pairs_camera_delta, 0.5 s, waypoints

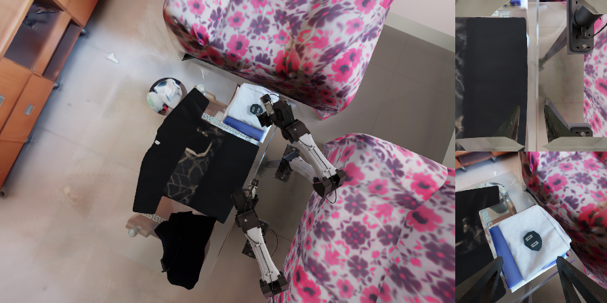R 180 -204 989, -38 -49 78, 82 -57 3, 82. L 100 202 1011, 17 -30 94, 92 40 -4, 39. Camera 1174, 0 -8 -100

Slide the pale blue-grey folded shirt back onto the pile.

R: position x=-48 y=+33 z=+89 rotation rx=-1.4 ry=-1.5 rz=-29.3 grip=-13 | L: grip=+1
